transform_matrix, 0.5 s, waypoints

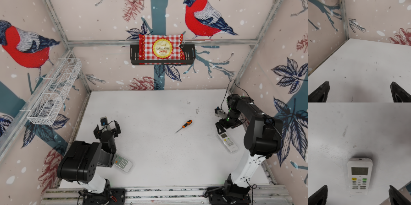R 333 -377 74, -9 -3 -100, 39 -92 0, 93. L 356 340 114, 93 32 -18, 32 -95 -4, 93. Camera -123 66 884, 64 -1 -77, -1 -100 0
right matrix: 0.916 0.390 -0.091 0.333 0.389 -0.921 -0.034 -0.377 -0.097 -0.005 -0.995 0.074; gripper: 0.093
left matrix: 0.182 0.322 0.929 0.356 0.019 -0.946 0.324 0.340 0.983 -0.041 -0.178 0.114; gripper: 0.093

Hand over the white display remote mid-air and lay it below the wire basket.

right matrix: 0.914 0.369 -0.167 0.328 0.363 -0.930 -0.065 -0.380 -0.179 -0.002 -0.984 0.020
left matrix: 0.181 0.322 0.929 0.356 0.019 -0.946 0.324 0.340 0.983 -0.041 -0.178 0.114
